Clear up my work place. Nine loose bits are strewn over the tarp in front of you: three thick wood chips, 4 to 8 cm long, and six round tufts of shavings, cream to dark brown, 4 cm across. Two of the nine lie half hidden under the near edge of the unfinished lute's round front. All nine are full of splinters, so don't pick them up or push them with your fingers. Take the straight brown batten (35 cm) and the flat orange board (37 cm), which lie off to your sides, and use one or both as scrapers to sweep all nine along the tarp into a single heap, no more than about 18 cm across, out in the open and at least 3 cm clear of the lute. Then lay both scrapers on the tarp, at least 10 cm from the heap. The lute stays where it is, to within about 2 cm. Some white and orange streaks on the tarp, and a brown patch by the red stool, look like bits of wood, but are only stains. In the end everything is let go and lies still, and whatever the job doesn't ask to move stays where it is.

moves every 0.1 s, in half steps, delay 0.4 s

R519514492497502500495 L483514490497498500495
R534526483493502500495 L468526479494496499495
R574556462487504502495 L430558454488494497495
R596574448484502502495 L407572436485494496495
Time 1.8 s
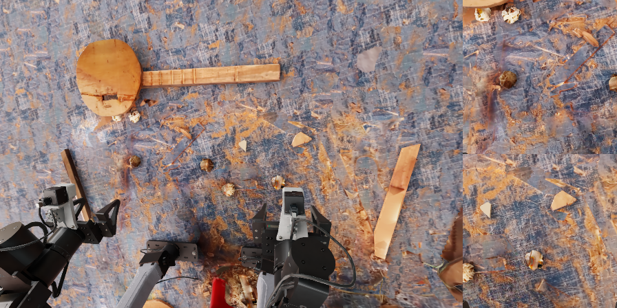C603 R502625211499589545600501501092 L389624207498589546600502502092

R610588438482500503495 L394582424485496496495
R608584442486494501495 L399580428488502497495
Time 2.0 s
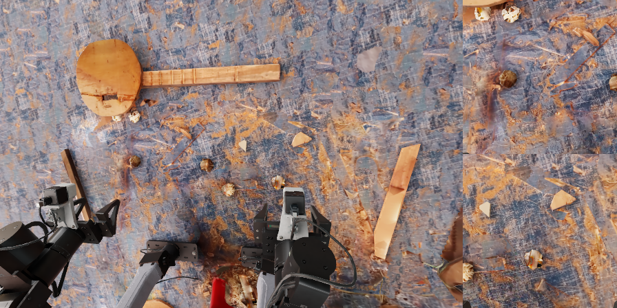C603 R505627210500590543600500499088 L387626206497590543600501504087

R609582446487492499495 L399580432489506498495
R611588452486490501495 L396582434488508497495
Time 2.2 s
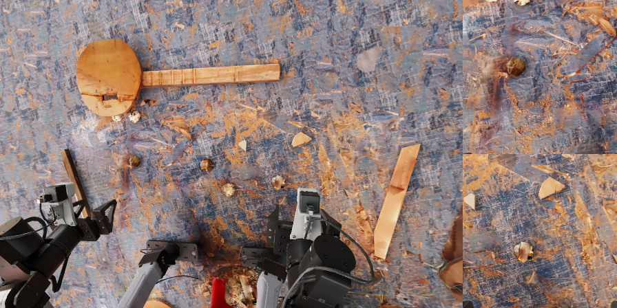C603 R516636204501594534600502491084 L375636199495594534599500513084

R615596452484490502500 L393592437485508496495
R617598450482492503500 L390598436484506494495
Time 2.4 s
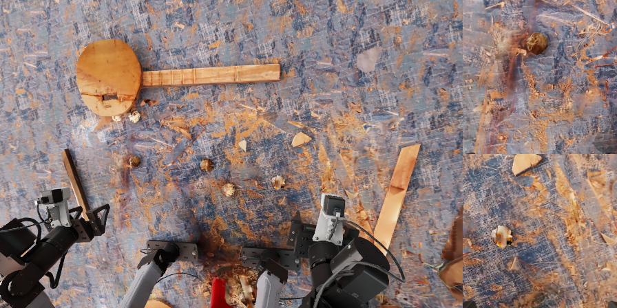C603 R524641199502595530599502488081 L368641193495595530599500517081

R619596446481492501500 L389598435482506496495
R621596442480494500500 L385596432482504498495
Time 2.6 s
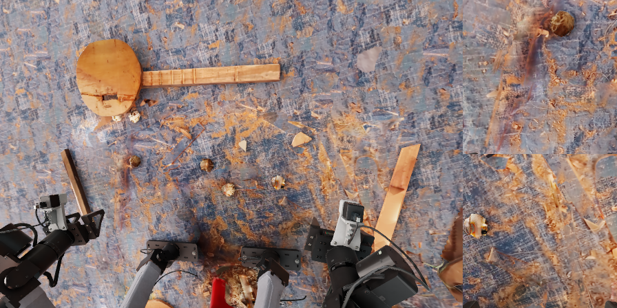C603 R533648194502597525599501486078 L359647186495597525598500520078

R625598437477496499500 L381598428479502498495
R628596435476496498500 L381600423476500498495
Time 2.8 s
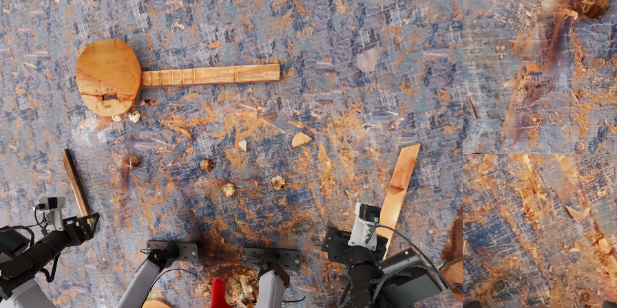C603 R543656190500598520599503485077 L349656181497598520597498523074

R621582442478496496500 L390586429477500499495
R611564449480496492500 L395566440481502504495
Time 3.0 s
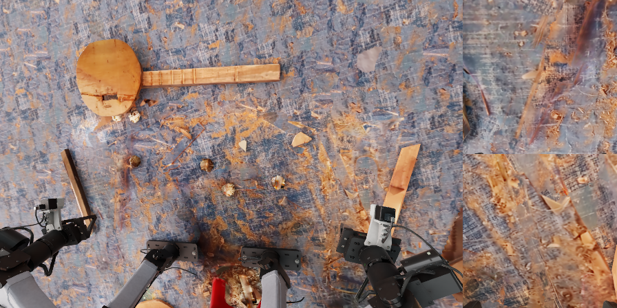C603 R553664186499599516599504484077 L340663175498599516597498525071

R582540463485496493500 L420538457486504505495
R556526472488496494500 L443522469491504504495
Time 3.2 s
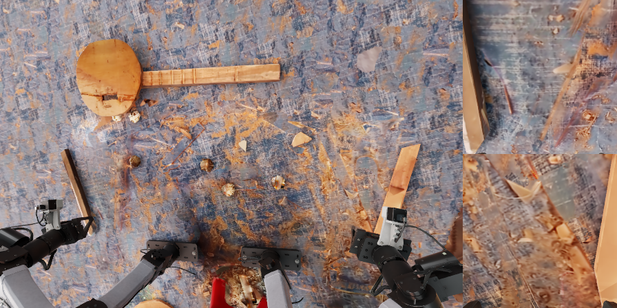C603 R562674180497599510598505482077 L331673169501600510596497528067

R529510482492496496500 L472510481494504502495
R513502488494496499500 L489502488494504499495
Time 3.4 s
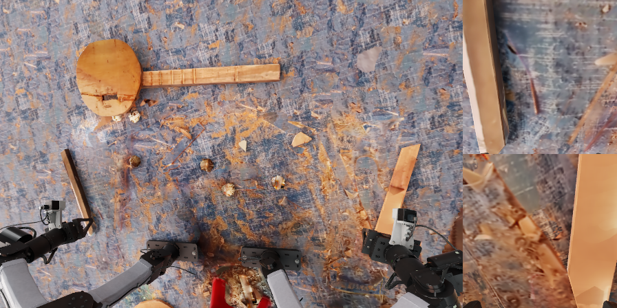C603 R572680176497600505598504481077 L322680164501600504596497529064

R507500493 L496498491
R504500492 L498498494
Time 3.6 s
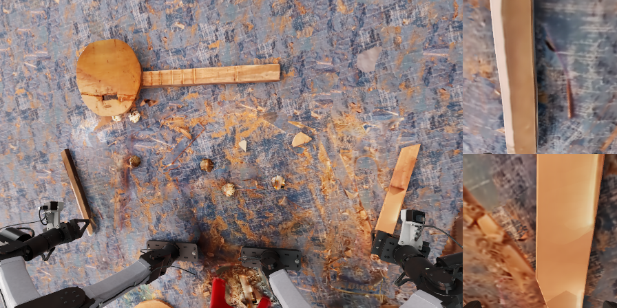C603 R577683174499600502598501481077 L317683162499600502595500530060

R504502492 L498498494
R501502492 L501500494
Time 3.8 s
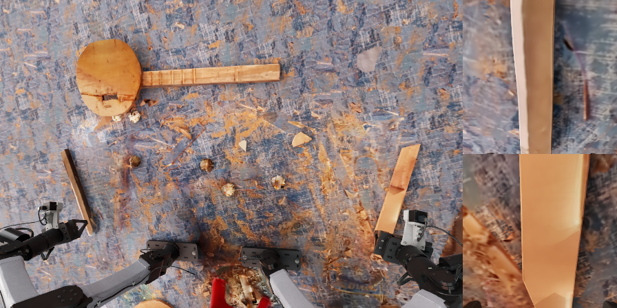C603 R578684174500600502598500481077 L316683161498600501596501529057

R501502492 L505500494
R497500492 L510500493
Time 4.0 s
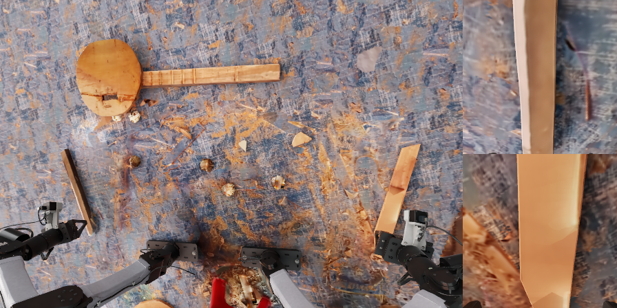C603 R578683174501600502598500482077 L315683161498600501596502529056

R494500495 L510500493
R490500497 L509500496
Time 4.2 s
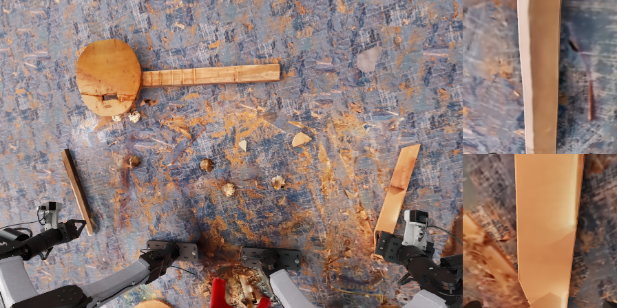C603 R579684174501600502598499482077 L314683161497600501596502529056

R490500497 L508500497
R492500499 L506500498
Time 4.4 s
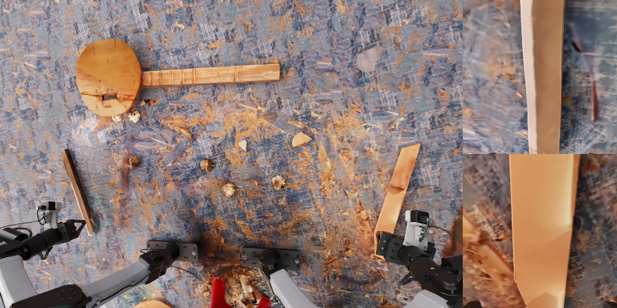C603 R580684173501600501598499482077 L314683161498600501596502528056

R494500499
hold
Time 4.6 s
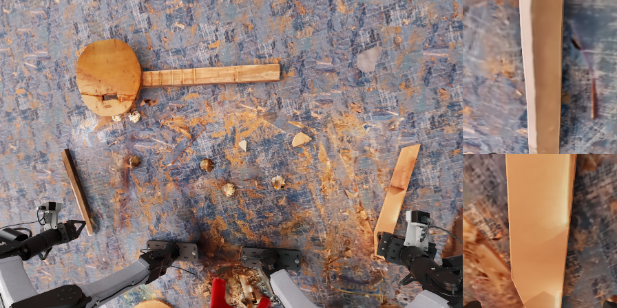C603 R580684173501600501598499483077 L315683161499600500596501528056

hold
hold
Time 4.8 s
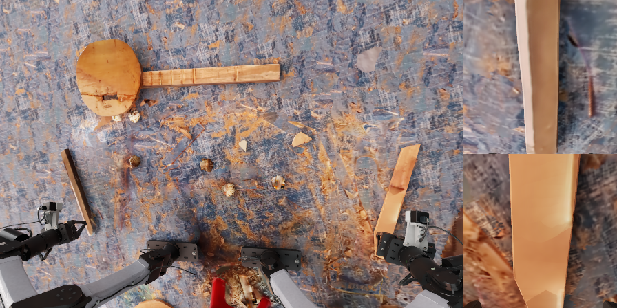C603 R579684173500600500598500483077 L315683160500600500596500528056

hold
R503516500500502500500 L498516501
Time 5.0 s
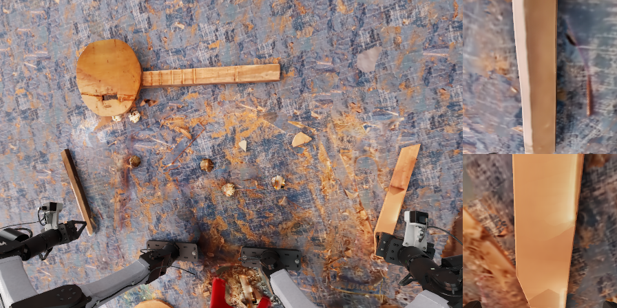C603 R579684173500600500598500483077 L315683160500600500596500528056

R503532500500504500500 L497532500501498502500
R503550500 L497550500
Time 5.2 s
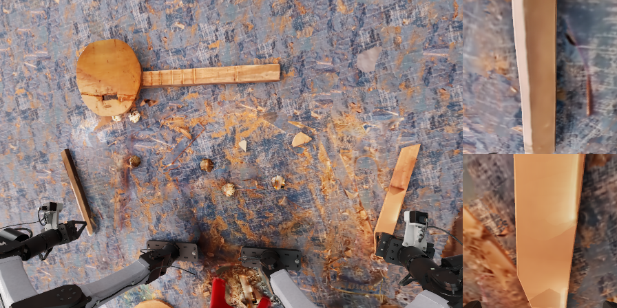C603 R579684173499600500598501483077 L315683160500600500596500528056

R504562499 L497564500
R504564499 L494566502
R508560501501504494500 L491558504
R511544502503504493500 L488544504502498506500
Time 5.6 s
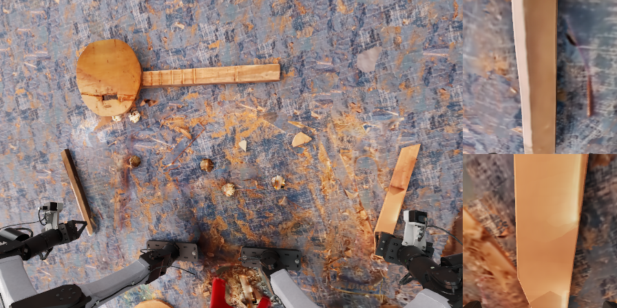C603 R579686173498600500598502483077 L316685160501600500596500528056

R511534502503504493500 L488532504502498506500
R510522503503504493500 L491522504502498506500
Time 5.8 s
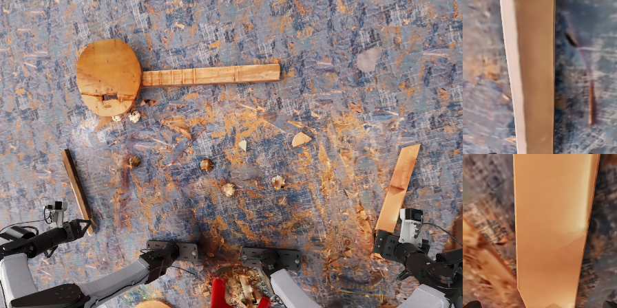C603 R578692172497600499598503483077 L316691160502600499596498528056

R506518501501504494500 L494518502
R503516500502504496495 L498516501501498504495
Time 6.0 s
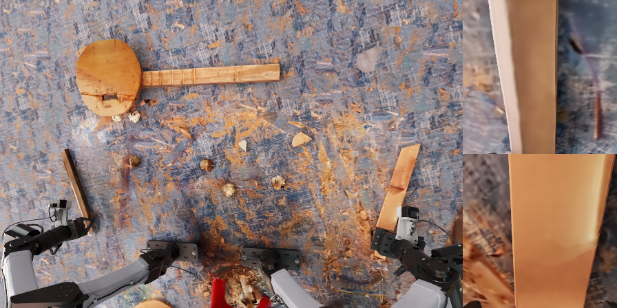C603 R578694173497600499598503483077 L316693160502600499596498528056

R502516499500504497495 L498516501500498503495
R500516500500504497495 L500516500500498503495
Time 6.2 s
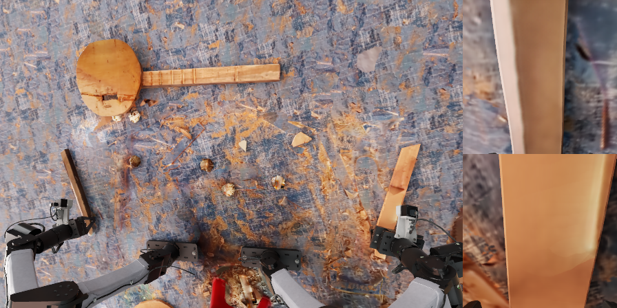C603 R579695173498600500598502482077 L315694160501600499596499528056

R499516498500504497495 L498514501501498502495
R500512500502504499495 L501514502501498502495
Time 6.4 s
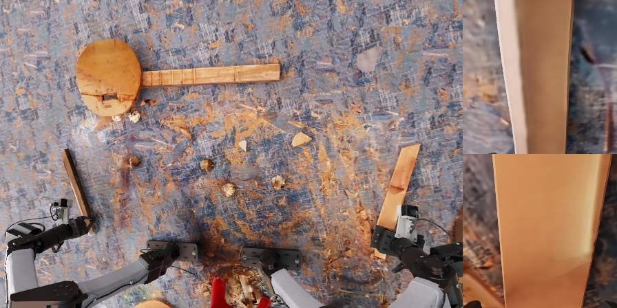C603 R579695173499600500598501482075 L315694160501600500596499528054

R503506500500504497495 L498508501501498502495
R506502501500502497495 L498506501501498502495
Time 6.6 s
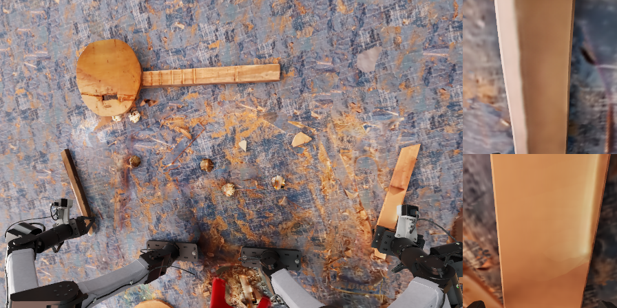C603 R579696173499600500598501482071 L315695160500600500596500528051

R502502499500502500495 L498502501501498502495
R499502498500500500495 L498502501500498500495
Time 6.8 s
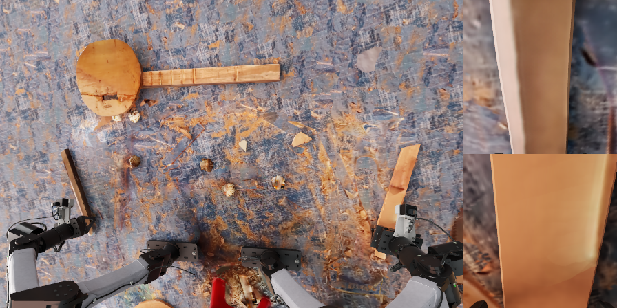C603 R579697173499600500598501482067 L315696160500600500596500528046

R499502498500500500495 L503502500499498498495
R497502500501500502495 L503502500499498498495
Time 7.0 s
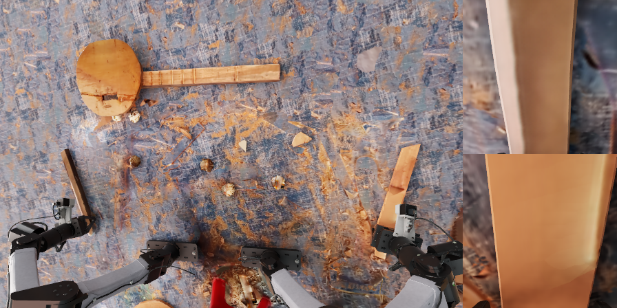C603 R579697173500600500598500481064 L315696160500600500596500528043

R499502498500500500495 L501500502500500500495
R500500500500500500495 L501500502500500500495
